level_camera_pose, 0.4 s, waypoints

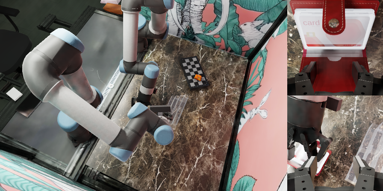R 74 952 393, -3 77 64, 100 0 4, 49. L -19 1079 443, -24 82 -51, 91 0 -42, 50. Camera 1135, 0 89 46, 100 0 0
R519738348497577564600500504049 L495770361476582449591500458050

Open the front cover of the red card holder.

R519738348498576564600500503049 L492774354477584450591500458050
